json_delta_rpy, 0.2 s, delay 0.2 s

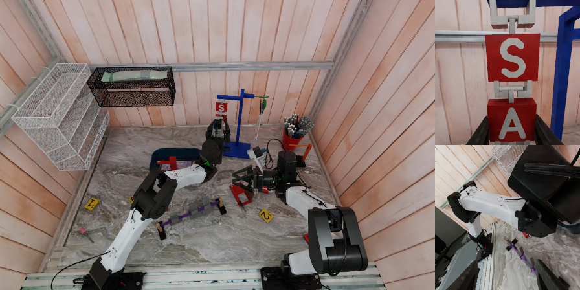R 286 -128 220, 8 100 -5, 78 -10 -62, 61. L 562 -85 238, 95 -17 26, -17 -98 1, 45. Camera -114 -51 893, 64 -2 -77, -3 -100 0

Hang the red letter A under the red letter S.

{"right": {"grip": 0.68}, "left": {"position": {"x": -0.1, "y": 0.0, "z": 0.5}, "grip": 0.44}}
